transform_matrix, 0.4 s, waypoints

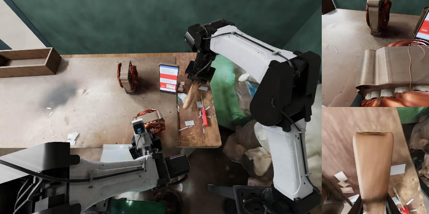R 434 -110 42, 1 0 -100, -43 -90 -1, 32. L 218 114 47, 85 32 -42, 34 -94 -4, 33. Camera 62 21 563, 44 4 -90, 1 -100 -4
right matrix: 0.903 -0.431 0.008 0.434 -0.431 -0.903 0.005 -0.110 0.005 -0.008 -1.000 0.042; gripper: 0.032
left matrix: 0.410 0.339 0.847 0.218 0.106 -0.940 0.325 0.114 0.906 -0.044 -0.421 0.047; gripper: 0.033

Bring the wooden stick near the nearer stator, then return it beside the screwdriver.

right matrix: 0.910 -0.415 -0.013 0.438 -0.415 -0.910 -0.003 -0.113 -0.010 0.008 -1.000 0.004; gripper: 0.000
left gripper: 0.000
